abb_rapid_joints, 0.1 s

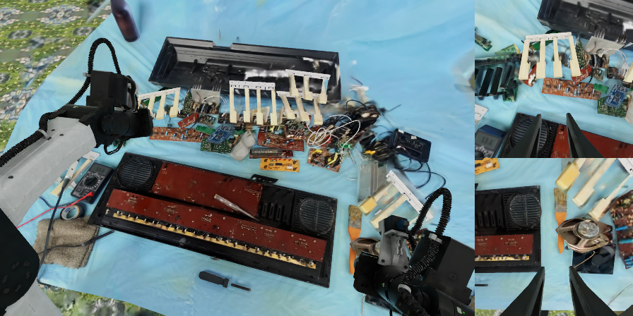R joints -16 81 57 -45 -7 -14, 308 -297 113, 38 2 -93, -1 -100 -3, 36. L joints 8 115 92 -32 -2 -12, 515 307 125, 57 12 -81, 32 -94 9, 36. Camera 183 -49 682, 47 13 -87, 26 -97 0
T_ROB_R: MoveAbsJ [-15.8,81.3,57.3,-45.1,-6.9,-13.6], vmax, fine, tool0;
T_ROB_R: g_MoveTo 35.7;
T_ROB_L: MoveAbsJ [7.7,114.8,92.3,-32.0,-2.2,-12.0], vmax, fine, tool0;
T_ROB_L: g_MoveTo 35.7;

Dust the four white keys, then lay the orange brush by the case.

T_ROB_R: MoveAbsJ [-16.2,83.0,55.2,-41.4,-6.0,-14.3], vmax, fine, tool0;
T_ROB_R: g_MoveTo 35.0;
T_ROB_L: MoveAbsJ [6.8,119.6,97.3,-27.8,-4.3,-14.7], vmax, fine, tool0;
T_ROB_L: g_MoveTo 34.2;
